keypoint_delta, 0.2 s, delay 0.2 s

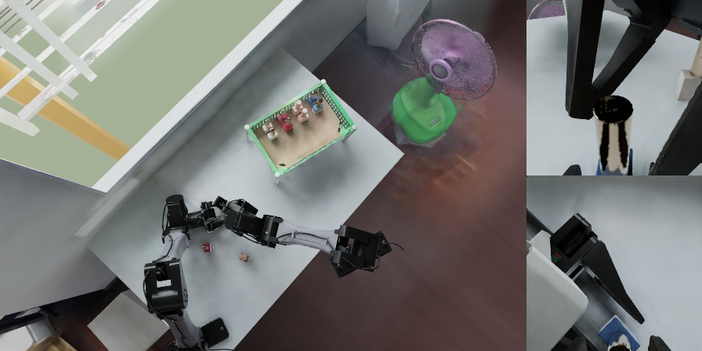R -113 1243 96, -55 76 35, 54 1 84, 43. L -120 1293 96, 94 20 27, 27 0 -96, 45. Camera 1322, 0 99 17, 100 0 0

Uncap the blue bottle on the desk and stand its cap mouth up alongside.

R500500499499501496504500504 L500500500499500504501500496
